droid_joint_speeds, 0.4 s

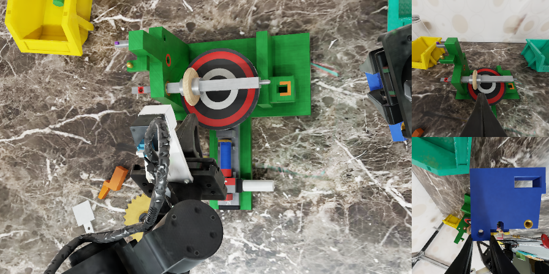R joints 3 109 97 -65 -30 76, 402 -202 153, 17 50 -85, -91 -26 -33, 28. L joints -56 102 63 -7 -46 -36, 353 17 136, 88 2 -47, 2 -100 0, 0. Camera 299 -189 692, 7 32 -95, 3 -95 -32

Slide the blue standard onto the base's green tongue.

[-0.15, 0.03, -0.18, 0.08, -0.40, 0.30, 1.00, 0.00, 0.00, 0.00, 0.00, 0.00, 0.00, 1.00]
